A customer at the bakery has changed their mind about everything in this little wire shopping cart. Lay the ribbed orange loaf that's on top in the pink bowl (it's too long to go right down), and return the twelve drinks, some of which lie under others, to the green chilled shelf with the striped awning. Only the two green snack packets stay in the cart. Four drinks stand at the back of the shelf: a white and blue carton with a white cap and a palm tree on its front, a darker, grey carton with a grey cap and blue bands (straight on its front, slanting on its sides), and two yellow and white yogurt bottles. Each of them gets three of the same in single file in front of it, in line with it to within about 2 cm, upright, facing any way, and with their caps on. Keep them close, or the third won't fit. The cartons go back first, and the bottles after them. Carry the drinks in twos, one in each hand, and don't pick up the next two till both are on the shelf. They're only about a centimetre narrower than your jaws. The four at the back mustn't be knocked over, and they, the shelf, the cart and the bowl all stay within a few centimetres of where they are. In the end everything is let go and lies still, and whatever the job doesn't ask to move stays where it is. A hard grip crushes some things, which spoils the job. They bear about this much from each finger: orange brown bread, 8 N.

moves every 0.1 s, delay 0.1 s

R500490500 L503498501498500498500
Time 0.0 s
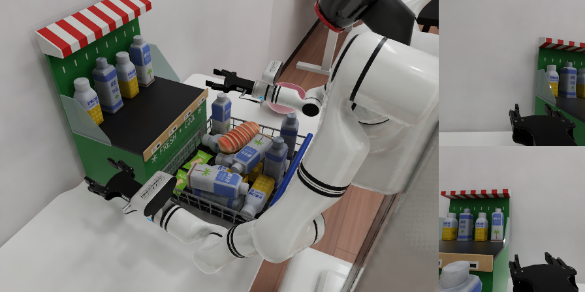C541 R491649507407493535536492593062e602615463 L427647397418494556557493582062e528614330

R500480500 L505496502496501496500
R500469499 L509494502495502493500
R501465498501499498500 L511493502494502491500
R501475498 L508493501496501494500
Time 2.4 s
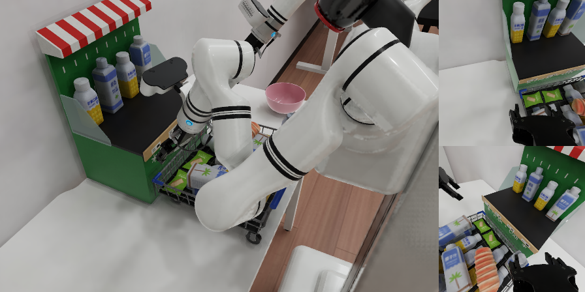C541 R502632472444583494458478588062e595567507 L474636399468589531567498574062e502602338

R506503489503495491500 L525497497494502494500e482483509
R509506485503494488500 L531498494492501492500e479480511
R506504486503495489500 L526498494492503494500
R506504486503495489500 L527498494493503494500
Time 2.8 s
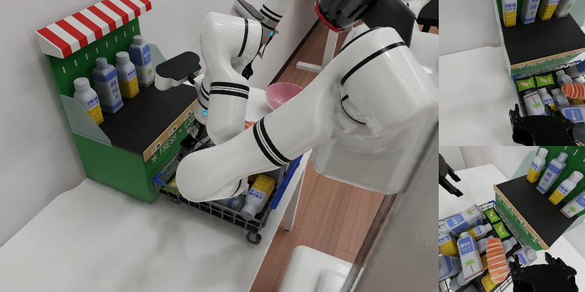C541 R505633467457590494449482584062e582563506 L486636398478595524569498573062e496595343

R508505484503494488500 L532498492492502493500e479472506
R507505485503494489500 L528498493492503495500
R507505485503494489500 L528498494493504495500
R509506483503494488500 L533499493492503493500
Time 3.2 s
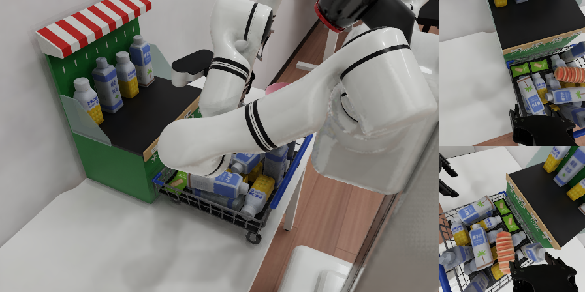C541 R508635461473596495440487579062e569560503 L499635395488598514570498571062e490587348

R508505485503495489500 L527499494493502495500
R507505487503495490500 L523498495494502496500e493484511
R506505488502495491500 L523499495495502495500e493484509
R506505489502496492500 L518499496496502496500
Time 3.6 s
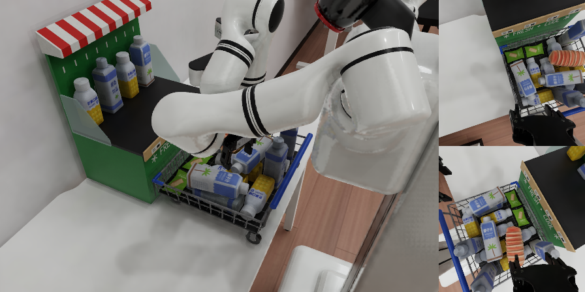C541 R511637455488599496433494574062e559559497 L510635392496600505572499570062e488582353

R505504492502497494500 L514499497496501497500
R503503494501498496500 L510499498497501498500e494485503
R503502496501499497500 L509500498e491481499
R503502497501498497500 L506500498498500499500
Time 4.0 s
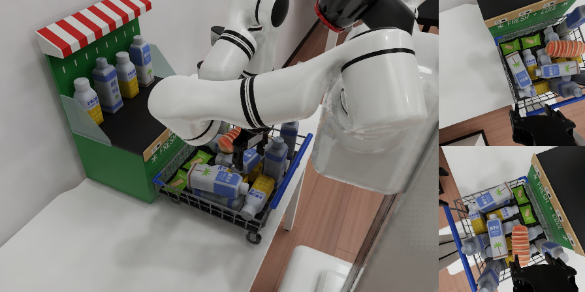C541 R512639453494600498431497572062e554559493 L515635391500600501572500569062e487577355

R503502496501498496500 L507499498
R503502496501499497500 L507499499499500499500e495484501
R502502496501499497500 L508500499498501498500e493480500
R503502497501499497500 L506500499
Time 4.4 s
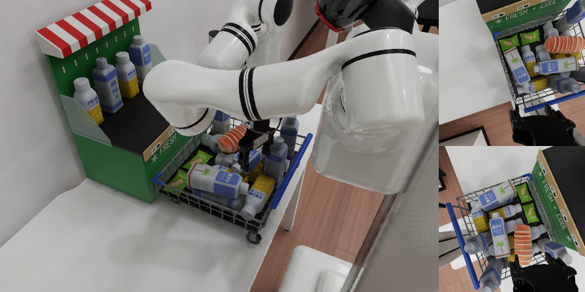C541 R513639451498600499429499571062e551559491 L518634390502600498573500569062e485573355

R502501497 L504499499
R502501499 L502499500e497490500
L501500500e497490499
hold
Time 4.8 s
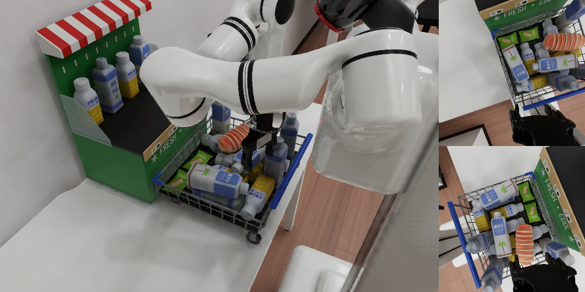C541 R514640450499600500429500570062e550559490 L519634390503600498573500569062e484569355

hold
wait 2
R499505500498500497500
R498511501496500495500
R497517502494502494500
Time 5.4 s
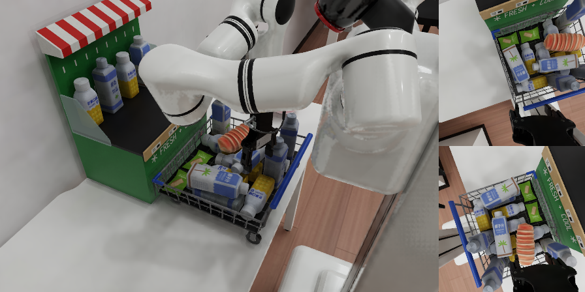C541 R513642451503600497428504569062e550561489 L519634390502600498573500569062e484569355

R496521502493503493500
R495526502493504492500
R496529501493504492500
R499528499495503495500
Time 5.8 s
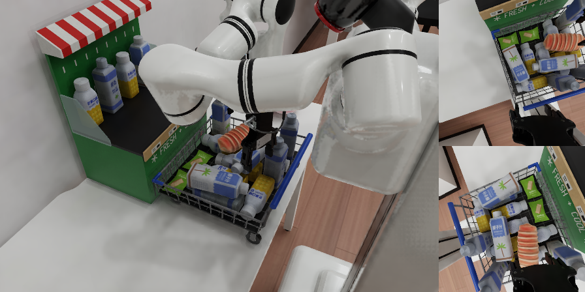C541 R512652451514598487431519570062e549567486 L519634390502600498573500569062e484569355

R501525498498502498500
R502521498
R502519498
R502518498
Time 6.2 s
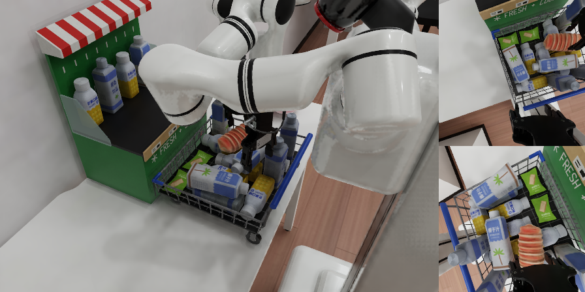C541 R513661450515598485433522571062e548572484 L519634390502600498573500569062e484568355

R502517498
R501513499
R500508499
R499504500500500500495
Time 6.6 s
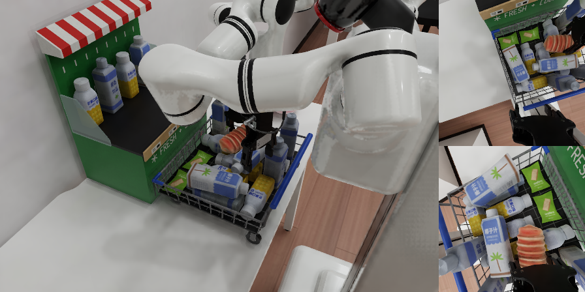C541 R514666449516598485433522571062e549575483 L519634390502600498573500569062e484568355

R499502501500500500495
R499501501500500500495
hold
hold
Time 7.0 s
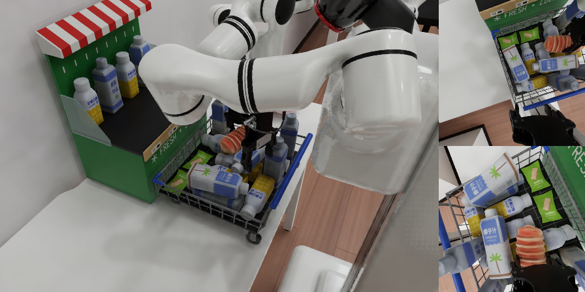C541 R514666450516598485433522571056e549575483 L519634390502600498573500569062e484568355

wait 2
R500495500
R500490500
R499484500
R499482500
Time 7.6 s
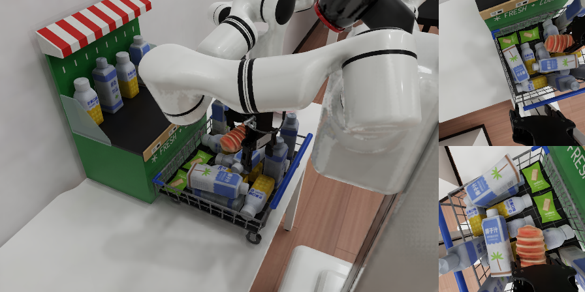C541 R514663450516598485433522571056e549574484 L519634390502600498573500569062e484568355

R500478500
R500475500
R499484500
R500494500
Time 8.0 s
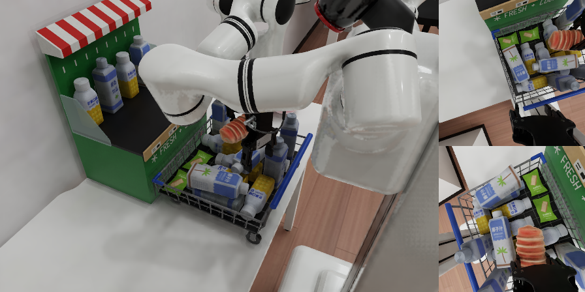C541 R513655449515598485432522570056e548570485 L519634390502600498573500569062e484568355

R501499501
hold
hold
R506499508500502501500
R511498515500504502500
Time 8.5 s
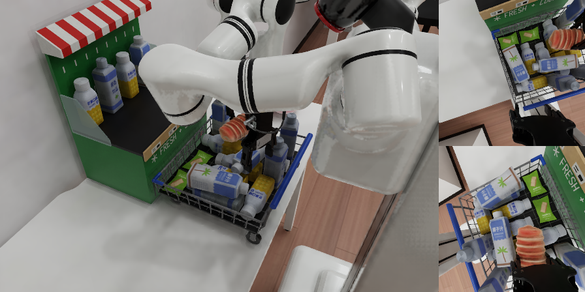C541 R514655450515598485433522571056e551570487 L519634390502600498573500569062e484568355

R516498523500505504500
R518498528500505505500
R515499524501504504500
R514500523501505504500
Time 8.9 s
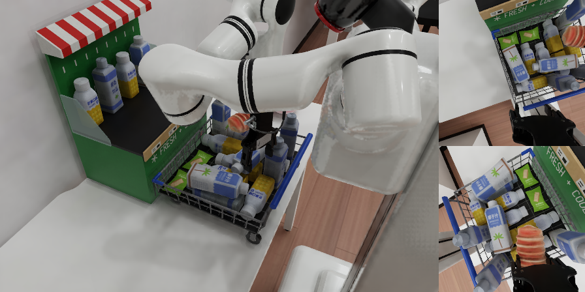C541 R521654460509598485437518576056e562570497 L519634390502600498573500569062e484568355

R516500526500506505500
R519501531500506504500
R518501530500506504500
R518501530500506505500
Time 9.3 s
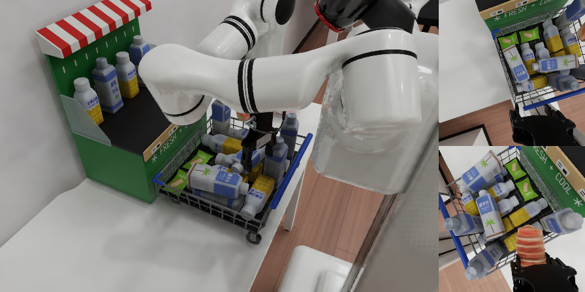C541 R528655471502599484443514581056e577569504 L519634390502600498573500569062e484568355

R518501530501506505500
R518501530501507505500
R518502530500507505500
R518502530500506504500
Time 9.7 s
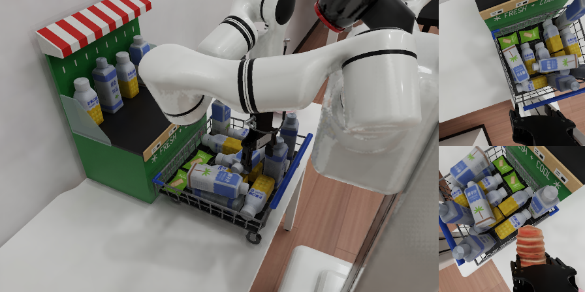C541 R536655484494599485449510585056e593567507 L519634390502600498573500569062e484568355

R518502530500507504500
R517502531500507505500
R518503531501507504500
R517503531501507504500
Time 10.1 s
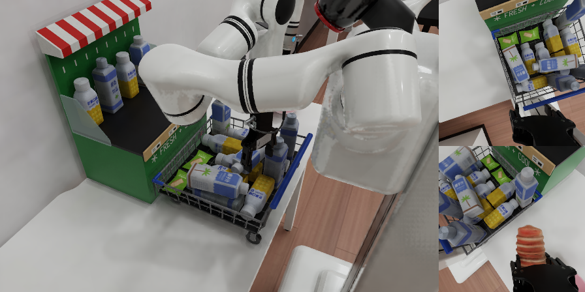C541 R544656496487598486456507589056e607565507 L519634390502600498573500569062e484568355

R517502531500507505500
R517502531500508505500
R517503532500508504500
R517503532500507504500
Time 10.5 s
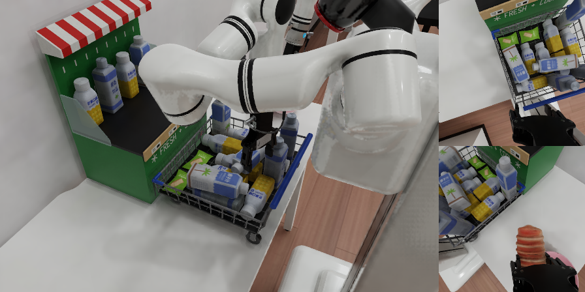C541 R551657508479597487463504593056e617564504 L519634390502600498573500569062e484568355

R517503532501508505500
R516502529500507504500
R514502525500506503500e509499496
R510502520500506503500
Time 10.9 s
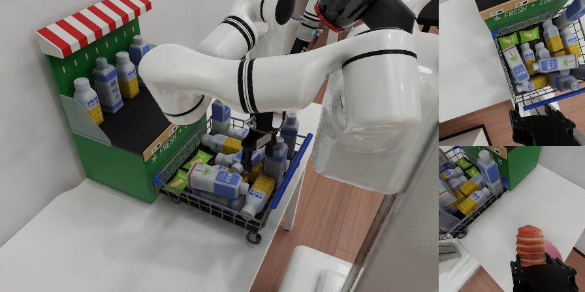C541 R557658520472596490471502596056e623564502 L519634390502600498573500569062e484568355

R510502517500504502500
R506501512500503502500
R504501508500503502500
R504501507
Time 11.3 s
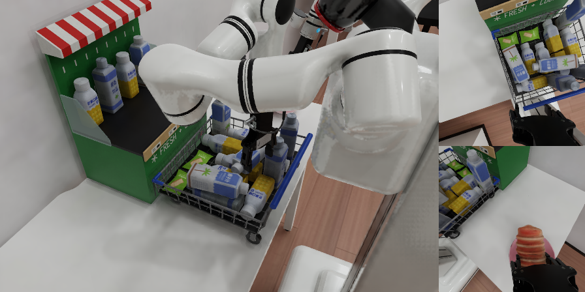C541 R560659525469595491475501597056e625564501 L519634390502600498573500569062e484568355

R504501508500502501500
R503501507
R503501506500502501500
R503501506
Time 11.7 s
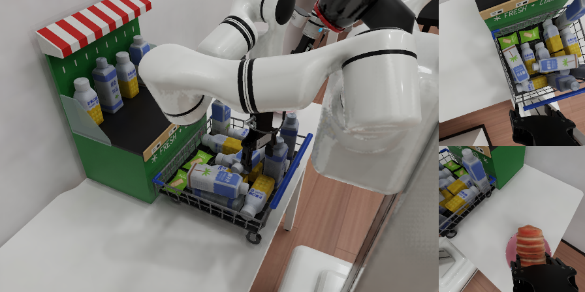C541 R562659528468595492477500597056e625565500 L519634390502600498573500569062e484568355

R502501505500501502500
R501500503
hold
hold
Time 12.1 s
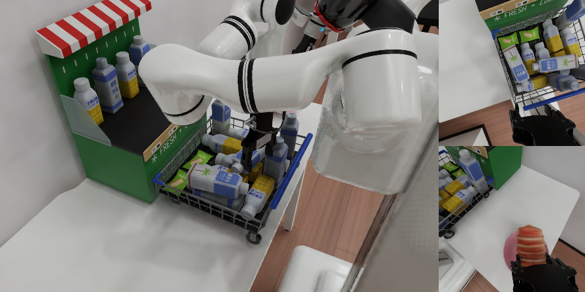C541 R562659530467594493478499597056e626566500 L519634390502600498573500569062e484568355

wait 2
R497508498
R494516496499500500500
R491526495
R490529496
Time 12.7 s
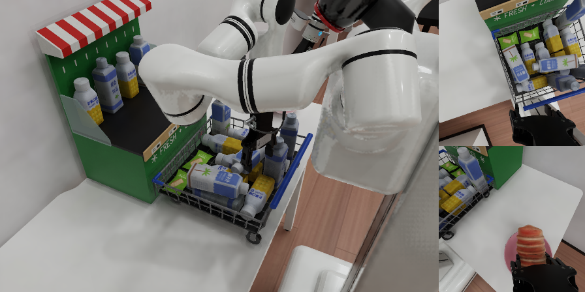C541 R560665528467594492478500598056e624569500 L519634390502600498573500569062e484568355

R493520497499499500500
R497516500
R499517501
R500518499
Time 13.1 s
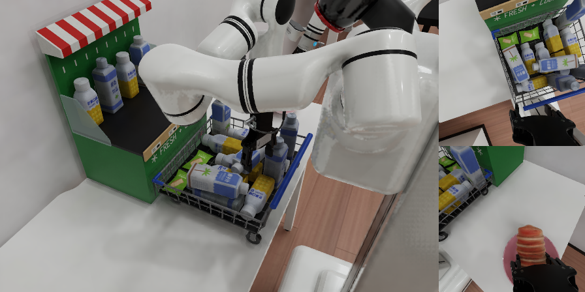C541 R559673527467594491477502597056e621575500 L519634390502600498573500569062e484568355

R499510501
R499508501
R500508502
R500509501
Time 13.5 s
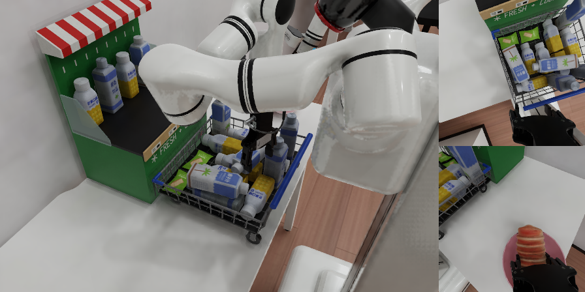C541 R559677527467594490477502597056e619578499 L519634390502600498573500569062e484568355

R500506501
R500505500
R500506501
R500508501
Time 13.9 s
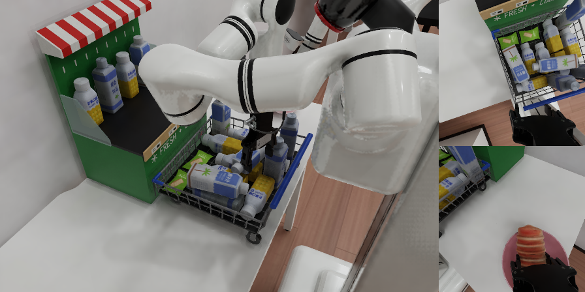C541 R559680527466594491477502597056e618579499 L519634390502600498573500569062e484568355

R500507501
R501504501
R501502500
hold
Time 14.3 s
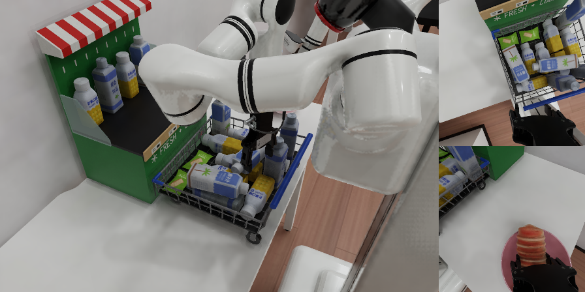C541 R559681527466594491477501597056e617580499 L519634390502600498573500569062e484569355

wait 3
R500501500500500499506 L500501503501503499491
R500500500500500499506 L499503505503506499491
L498505509507509499494
L498506511509513498500e497503480
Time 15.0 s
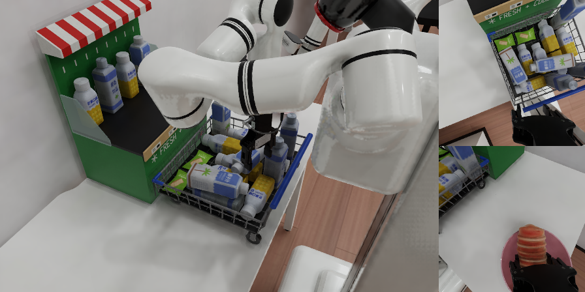C541 R559681527467594491477502597061e618580499 L519635392503600502579496561054e483570352

R504490502 L498507513509514498500e498505477
R507480503 L497508513510514499500
R510471504 L499508512510514498500
R510467502501499501500 L499508511509513498500
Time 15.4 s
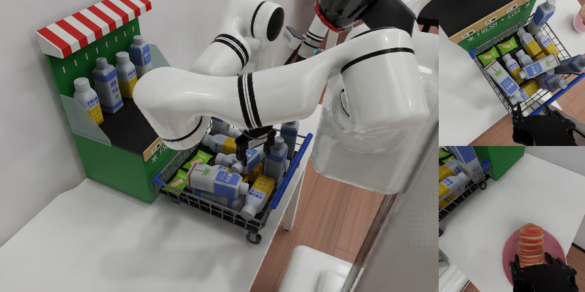C541 R561675528467594491477502597061e620576499 L518638398508598515591486540053e483573344

R508476502 L499505508506508499500
R505476497501496500500 L500504506505506499500
R503469492502492499500 L500505507507509499500
R502466493503491500500 L500505507507509499500
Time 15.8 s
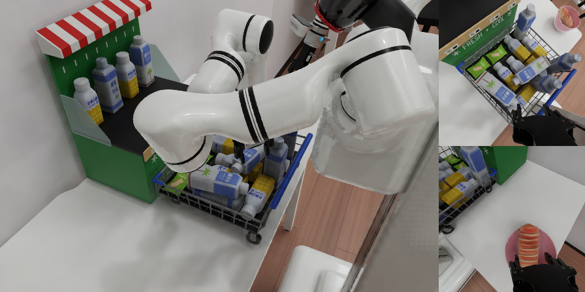C541 R564663527468594491470499596061e626568499 L518640401512596524595482524053e485577337

R498470487504488500500 L501506508508511499500
R495474481506484500500 L502507509511513499500
R490479478507481500500 L504508507511513500500
R489484479507481499500 L505507506511513500500
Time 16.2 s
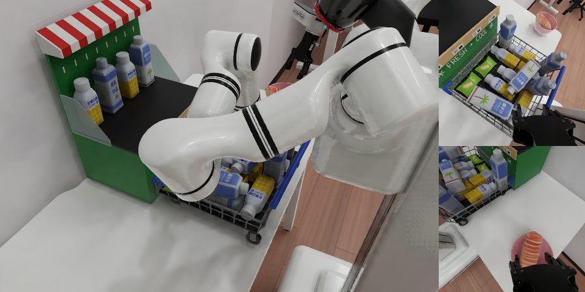C541 R562653520470595491451493587061e629560499 L519643405518592535598480502053e488582327

R487488478506481500500 L508506506512513500500
R485490478506482500500 L507507505512512500500
R484493478507482500500 L509507504512512501500
R484494478507481500500 L509507504512512501500
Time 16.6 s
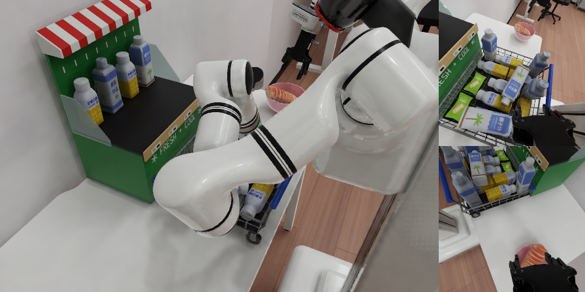C541 R556649511473596492430486570061e627556500 L523645408525585547596484477053e495586318

R484495477506481500500 L510507504513512501500
R484496477506482500500 L510507504513512501500
R484497476506482500500 L511508504512511501500e513505486
R484498476507481499500 L510508506511511500500e511505491
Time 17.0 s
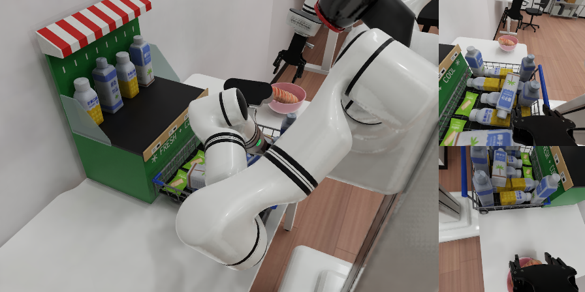C541 R550647501475597494414480547061e622556503 L527647410533575557589494455053e501590311

R483499476507481500500 L508508504508509500500
R483499475506481500500 L506507504507506500500
R484499475506481499500 L504503502504503500500
R482500475506481500500 L501501501
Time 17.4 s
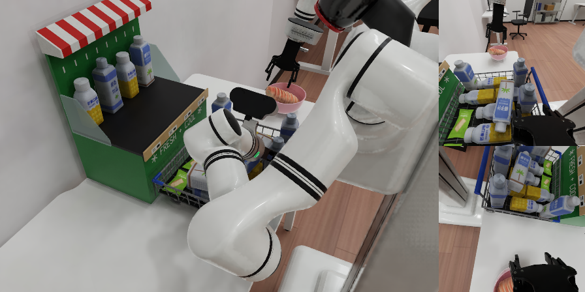C541 R543647492477597497405478520061e613558506 L530650411539570560584500446053e504592309

R482501476506482500500
R483501476506482500500
R483500475506481500500
R483501475506481500500
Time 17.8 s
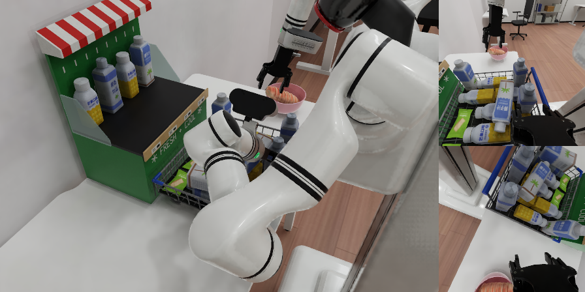C541 R536647482477597499403477492061e600561508 L530650411539570560584500446053e505592309

R482501475506481500500
R482501475506481499500
R482501476507482500500
R482502476507482500500
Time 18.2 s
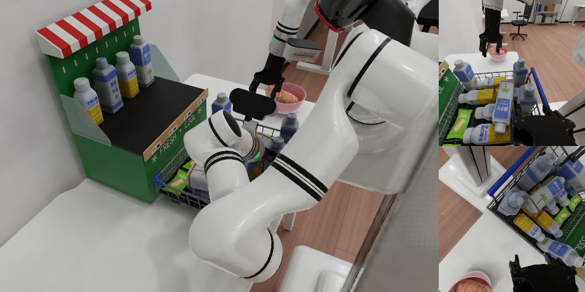C541 R529648472477597503409480465061e585565507 L530650412539570560584500446053e505592309

R483502475506481499500
R482502476506481500500
R482502477507482500500
R483502476507482500500
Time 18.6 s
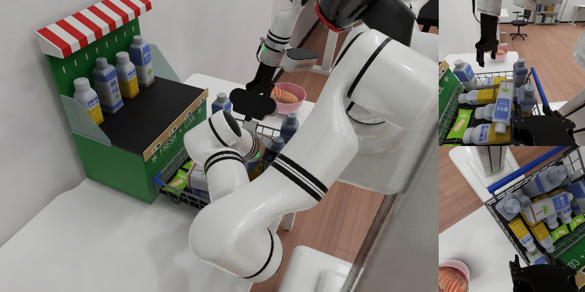C541 R522649462477597505422485440061e570566502 L530650412539570560584500446053e505592309

R482502476506482500500
R482502477506482499500
R481502477507482500500
R483502479506484500500
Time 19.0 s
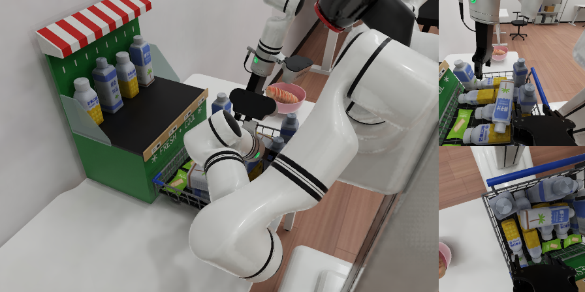C541 R514650453475597508441491420061e557567494 L530650412539570560584500446053e505592309

R490502486504490500500
R492501490503493500500
R492501490503491500500
R491501489503492500500
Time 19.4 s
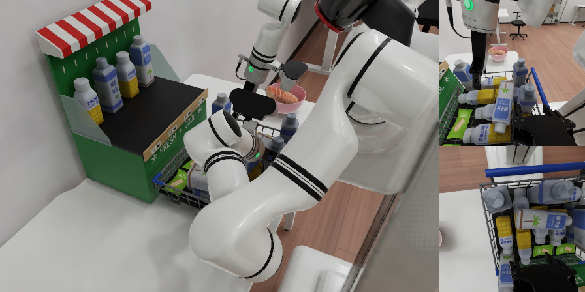C541 R510650448474596509454496412061e550567488 L530650412539570560584500446053e505592309

R493501491502494500500
R495501494502496500500
R495501495502496500500
R495500494501495500500
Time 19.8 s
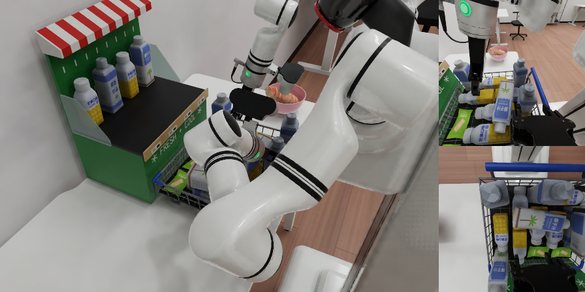C541 R508651445474596510460499408061e547566485 L530650412539570560584500446053e505592309

R495500494501496500500
R495500494501496500500
R497501495501497500500
R499501498
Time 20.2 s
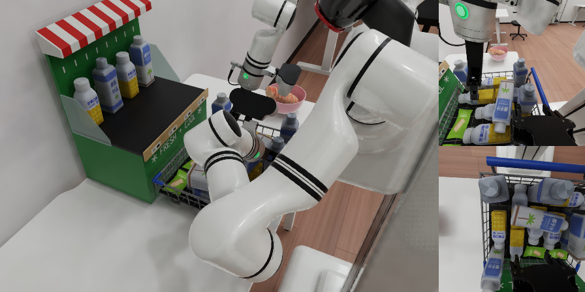C541 R506651443474596510466500406061e546566483 L530650412539570560584500446053e505592309

hold
hold
hold
L503505504
L505510508500499501500
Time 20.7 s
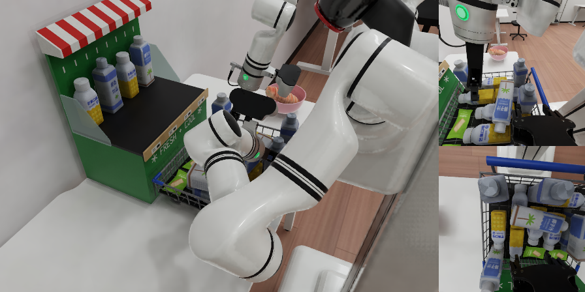C541 R506651443474596510466501406061e545566483 L530650412538570560584500446053e505593310

L507512510
L508512511
L508513511
L508512510
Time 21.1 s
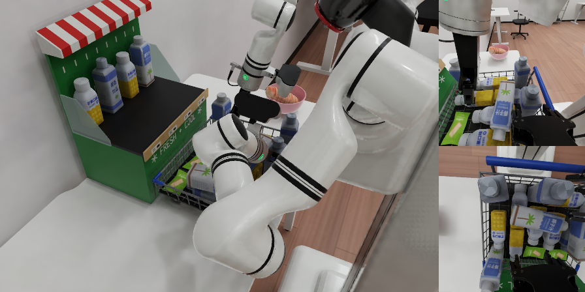C541 R506651442473596510466500406061e545566483 L533656417537570561585501447053e506597313

L507512510
L507512510
L506509508
L504505505
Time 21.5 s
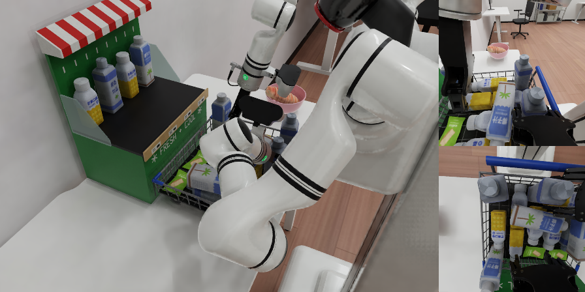C541 R506651442473596510466500406061e545566483 L535660420537570560585501447053e507600317

L501502502500500500460
L500501501500500500460
L501500500500500500460
L501500500500500500460
